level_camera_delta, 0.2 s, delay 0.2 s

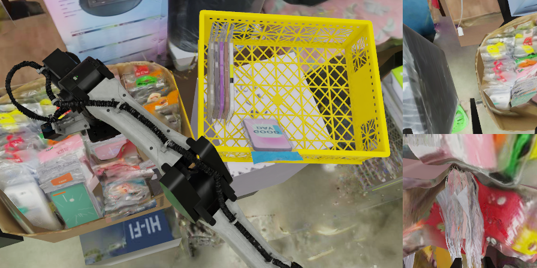R -148 882 290, -2 100 3, -35 -3 93, 17. L -447 622 204, 1 90 44, 100 -3 4, 94. Camera 911, 7 95 30, 100 -7 0

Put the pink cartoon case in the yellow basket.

R506508485495499497501 L500500500
